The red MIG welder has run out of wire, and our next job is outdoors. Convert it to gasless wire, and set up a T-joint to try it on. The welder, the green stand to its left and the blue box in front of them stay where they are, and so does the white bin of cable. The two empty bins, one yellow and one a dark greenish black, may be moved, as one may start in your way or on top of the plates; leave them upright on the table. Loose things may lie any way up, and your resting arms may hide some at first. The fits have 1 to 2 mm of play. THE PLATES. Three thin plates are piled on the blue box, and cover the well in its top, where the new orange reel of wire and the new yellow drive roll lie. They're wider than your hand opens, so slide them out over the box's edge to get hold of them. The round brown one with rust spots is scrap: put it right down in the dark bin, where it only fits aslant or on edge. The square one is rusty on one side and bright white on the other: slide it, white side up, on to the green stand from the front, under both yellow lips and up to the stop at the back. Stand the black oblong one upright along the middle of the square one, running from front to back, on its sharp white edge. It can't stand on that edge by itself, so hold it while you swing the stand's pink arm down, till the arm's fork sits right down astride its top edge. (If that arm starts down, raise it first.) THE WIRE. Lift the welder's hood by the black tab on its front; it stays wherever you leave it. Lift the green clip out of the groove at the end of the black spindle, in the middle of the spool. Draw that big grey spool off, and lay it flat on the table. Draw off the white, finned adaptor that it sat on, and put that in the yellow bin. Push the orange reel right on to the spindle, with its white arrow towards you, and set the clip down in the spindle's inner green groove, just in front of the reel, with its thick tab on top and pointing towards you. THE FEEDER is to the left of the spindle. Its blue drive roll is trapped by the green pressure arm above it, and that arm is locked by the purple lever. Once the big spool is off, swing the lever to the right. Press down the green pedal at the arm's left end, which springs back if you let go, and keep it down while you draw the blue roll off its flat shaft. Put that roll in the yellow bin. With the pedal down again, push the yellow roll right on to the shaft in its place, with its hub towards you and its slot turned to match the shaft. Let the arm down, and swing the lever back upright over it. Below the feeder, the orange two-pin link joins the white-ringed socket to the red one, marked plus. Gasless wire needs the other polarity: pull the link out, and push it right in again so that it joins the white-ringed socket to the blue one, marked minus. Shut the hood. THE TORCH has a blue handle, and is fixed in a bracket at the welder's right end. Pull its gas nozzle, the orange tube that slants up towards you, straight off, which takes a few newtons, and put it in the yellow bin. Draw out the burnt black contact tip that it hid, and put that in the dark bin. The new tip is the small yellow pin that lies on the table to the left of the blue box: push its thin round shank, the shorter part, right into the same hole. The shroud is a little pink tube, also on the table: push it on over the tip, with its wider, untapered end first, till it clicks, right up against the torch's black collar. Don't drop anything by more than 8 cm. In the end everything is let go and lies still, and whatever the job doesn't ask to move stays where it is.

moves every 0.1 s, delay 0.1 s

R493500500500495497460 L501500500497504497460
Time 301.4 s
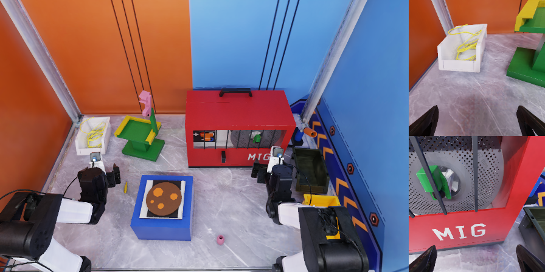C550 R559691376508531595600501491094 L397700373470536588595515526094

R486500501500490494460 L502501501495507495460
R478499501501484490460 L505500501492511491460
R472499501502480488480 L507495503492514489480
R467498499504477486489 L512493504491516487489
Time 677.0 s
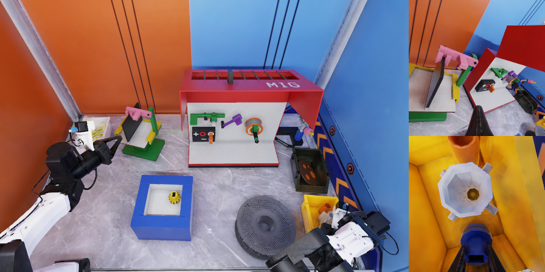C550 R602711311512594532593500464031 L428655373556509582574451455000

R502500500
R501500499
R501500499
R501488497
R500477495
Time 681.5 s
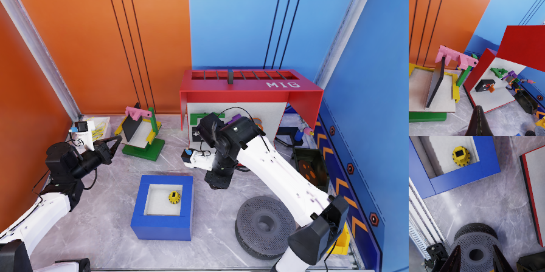C550 R505662335484598509533497594038 L428655373556509582574451455000

R471510499498493497500
R469510499499493497500
R461512499499491496500
R470512498499493496500
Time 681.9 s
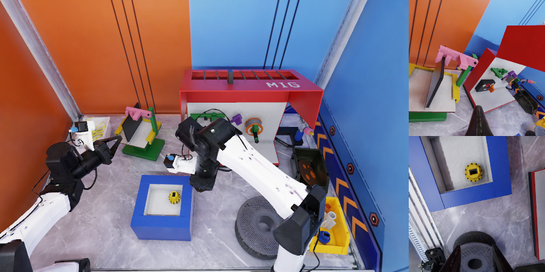C550 R492666334485599506521497598038 L428655373556509582574451455000

R473516500499493495500
R474517503499494495500
R469518506500493495500
R476517503499494495500
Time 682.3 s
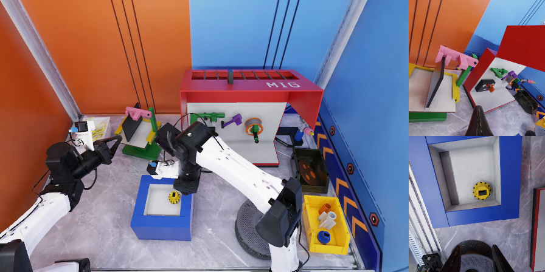C550 R482670334488599505513497599038 L428655373556509582574451455000

R483517503499494495500
R489514506499495495500
R489513508500496496500
R491515507499496495500
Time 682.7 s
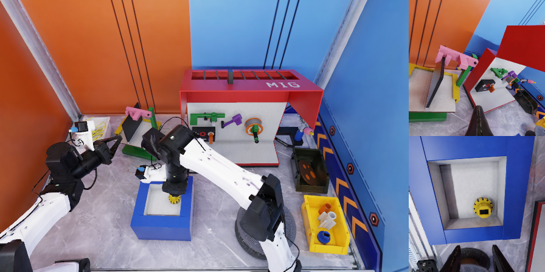C550 R474675335491599504508497600038 L428655373556509582574451455000

R494515506499497495500
R496509503499497496500
R498508502499497497500
R499507503499497497500
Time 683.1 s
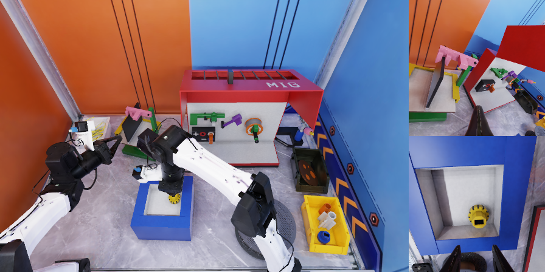C550 R472678337493600504506497600038 L428655373556509582574451455000

R499509504499498496500
R499511506499498496500
R500512506499498496500
R502509504499499496500
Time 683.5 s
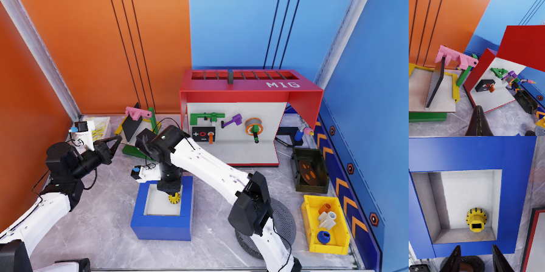C550 R471679338494600504505496600038 L428655373556509582574451455000

R501506502499499497500
R501504501
R502505501499499497500
R503505501498499497500
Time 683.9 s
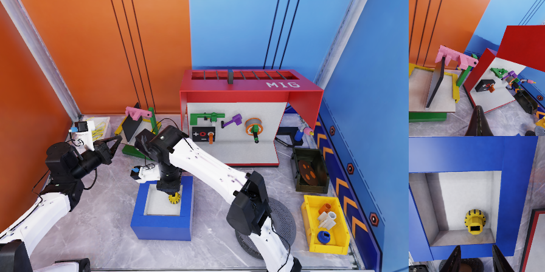C550 R470680339494600504504496600038 L428655373556509582574451455000

R503506500498499497500
R503505500
R502503499
hold
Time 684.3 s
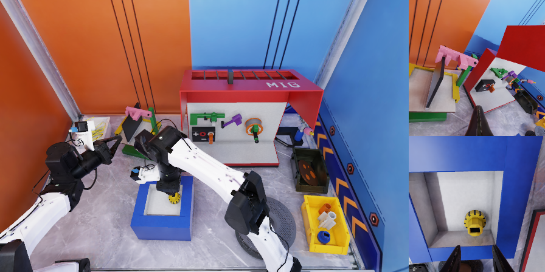C550 R470681339496600503503497600038 L428655373556509582574451455000

hold
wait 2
R500505500
R500510500
R501515500499500499500
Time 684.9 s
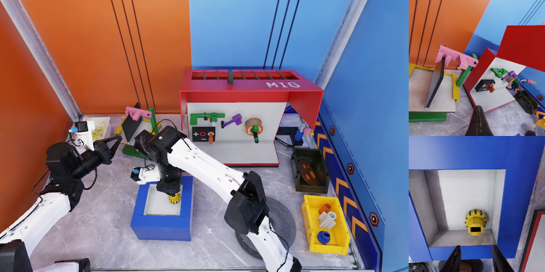C550 R471682339497600502503498600038 L428655373556509582574451455000

R500516500
R499514501
R499515501500501500500
R499509501
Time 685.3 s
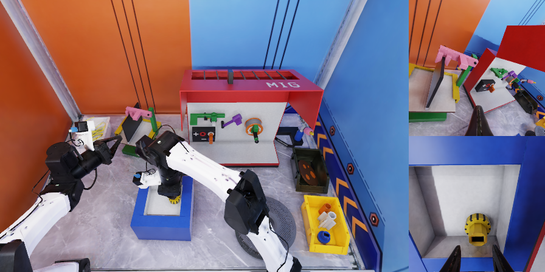C550 R471688338500600500502500600038 L428655373556509582574451455000

R498506502
R499508501
R500510500
R500506500
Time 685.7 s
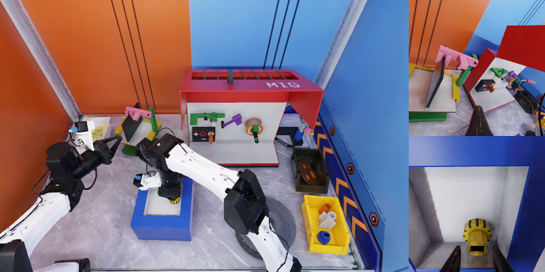C550 R471691339500600500502500600038 L428655373556509582574451455000

R500506500
R500506500500501501500
R500507500
R500504500
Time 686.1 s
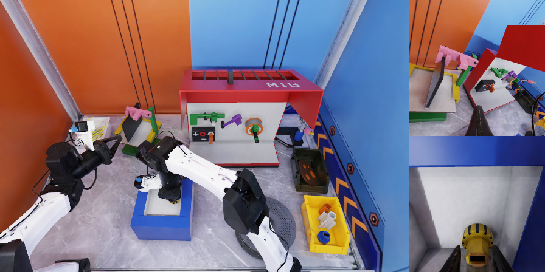C550 R471693339501600500502500600038 L428655373556509582574451455000

R501503499
hold
hold
hold
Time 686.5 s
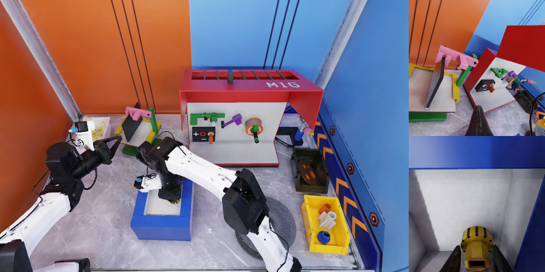C550 R471694339500600500502500600038 L428655373556509582574451455000

hold
hold
R500497500
R500497500
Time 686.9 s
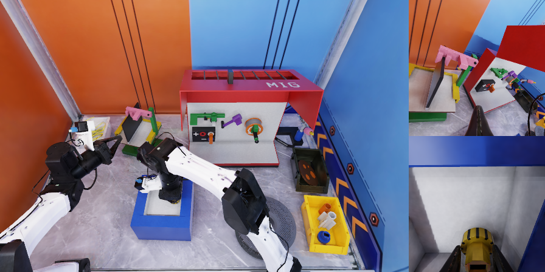C550 R471695339501600500502500600038 L428655373556509582574451455000

R500497500
R500497500
R500497500
R500497500
R500497500
R500497500500500500475
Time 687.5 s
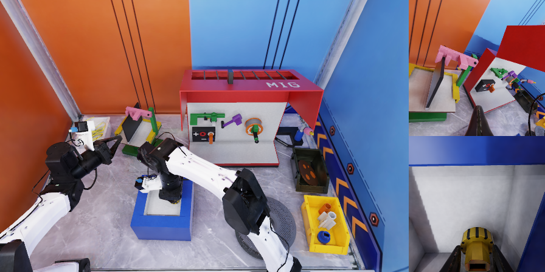C550 R471695339500600500503500600038 L428655373556509582574451455000

R500498499500500500475
R499499500500500500486
R499499500500500500491
R499499500500499500491
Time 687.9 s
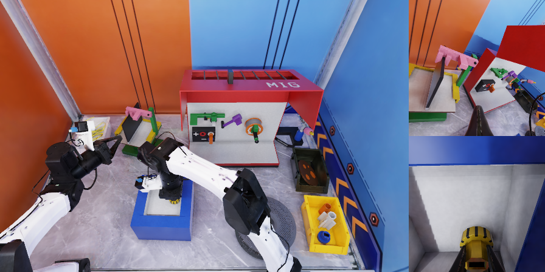C550 R471694339500600500503500600024 L428655373556509582574451455000

R499499500500499500490
hold
R499499500
hold
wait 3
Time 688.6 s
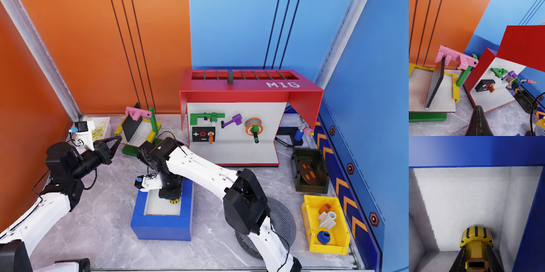C550 R471694339500600501503499600024 L428655373556509582574451455000

hold
R500490500501500501490
R499480500502500502490
R500470500503500503490
R501466499503500504490
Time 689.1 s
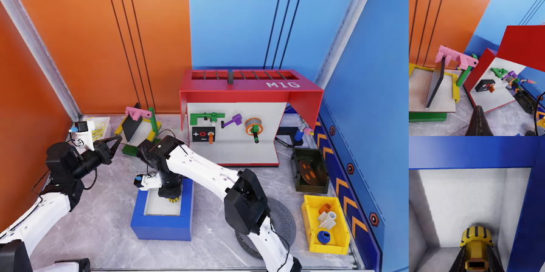C550 R470691339498600501503499600024 L428655373556509582574451455000

R503465497505499504490
R504464497508498504490
R505468500514497504490
R505473506520496504490
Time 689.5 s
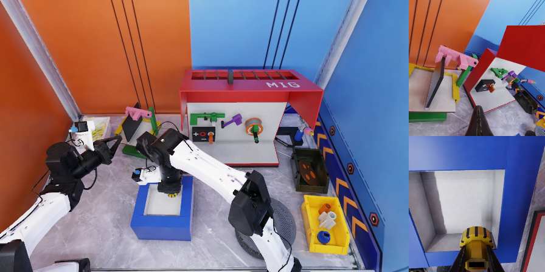C550 R471682339494600506503495600024 L428655373556509582574451455000

R505481509524498505490
R502487514526500506490
R499490521528503509490
R496489526528506512490
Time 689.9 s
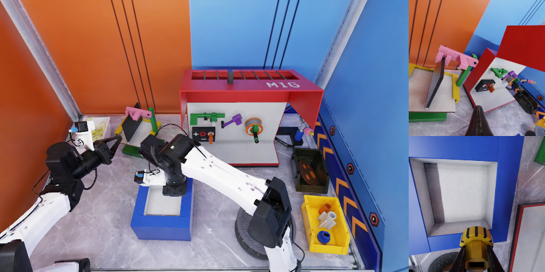C550 R474676338490597522500478598024 L428655373556509582574451455000

R495489528528508515490
R493487528527511517490
R493487528526513519490
R492486529525514521490
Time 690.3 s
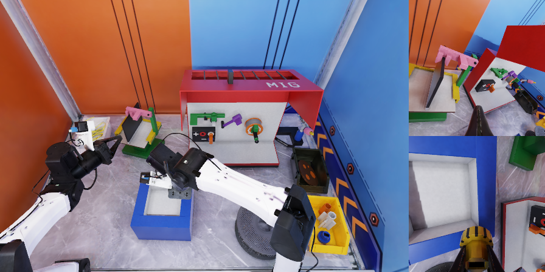C550 R477675341484591539505461592024 L428655373556509582574451455000

R494486530524516523490
R495484531523517525490
R495483532522519527490
R496481531521519528490
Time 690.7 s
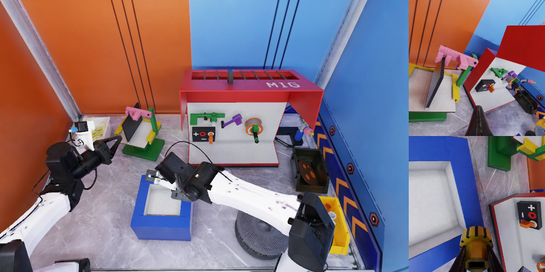C550 R478676345477580555520449583024 L428655373556509582574451455000

R497480531520519529490
R500480531520520530490
R503478532519520531490
R505477531519520532490
